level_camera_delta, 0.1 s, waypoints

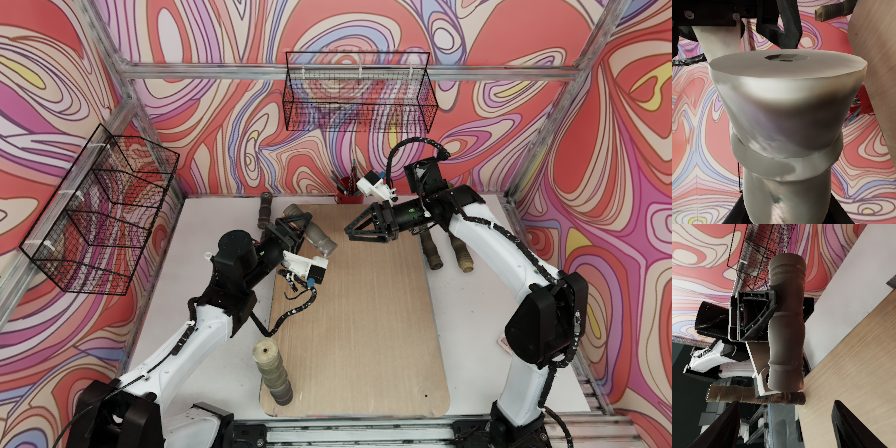R 39 576 445, -95 26 -19, 15 89 43, 66. L -63 584 477, 63 3 78, -17 98 10, 36. Camera 894, 0 78 63, 100 -1 0

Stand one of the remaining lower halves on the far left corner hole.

R500500500501501500501 L500496501501499499494
